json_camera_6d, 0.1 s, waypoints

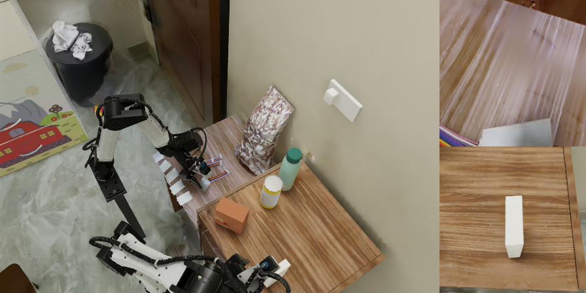R 93 327 840, 59 5 80, 55 70 -45, 94. L -66 141 1377, 55 75 36, -62 66 -43, 46. Camera 1285, 0 -54 -84
{"right": {"position": [0.093, 0.327, 0.840], "rotation": [0.587, -0.708, -0.392, 0.552, 0.704, -0.446], "gripper": 0.094}, "left": {"position": [-0.066, 0.141, 1.377], "rotation": [0.557, -0.013, -0.830, -0.619, 0.661, -0.426], "gripper": 0.046}}

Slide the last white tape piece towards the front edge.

{"right": {"position": [0.092, 0.326, 0.840], "rotation": [0.594, -0.709, -0.381, 0.554, 0.703, -0.446], "gripper": 0.094}, "left": {"position": [-0.094, 0.176, 1.345], "rotation": [0.503, 0.036, -0.864, -0.697, 0.608, -0.381], "gripper": 0.039}}
